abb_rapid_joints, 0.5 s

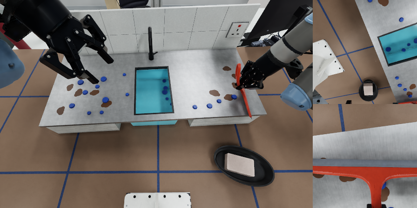R joints 58 -75 102 -72 136 -212, 518 -357 196, 2 29 -96, -100 9 1, 19. L joints -57 -128 -121 -77 -154 225, 395 126 438, -19 -49 -85, 93 -36 0, 66. Camera 154 -2 700, 49 0 -87, -2 -100 -1
T_ROB_R: MoveAbsJ [58.5,-74.7,102.3,-71.6,136.3,-212.4], vmax, fine, tool0;
T_ROB_R: g_MoveTo 19.1;
T_ROB_L: MoveAbsJ [-56.7,-128.1,-121.5,-77.4,-153.5,224.5], vmax, fine, tool0;
T_ROB_L: g_MoveTo 65.8;

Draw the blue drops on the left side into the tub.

T_ROB_R: MoveAbsJ [56.2,-71.1,101.5,-73.0,134.7,-210.2], vmax, fine, tool0;
T_ROB_R: g_MoveTo 0.0;
T_ROB_L: g_MoveTo 66.1;
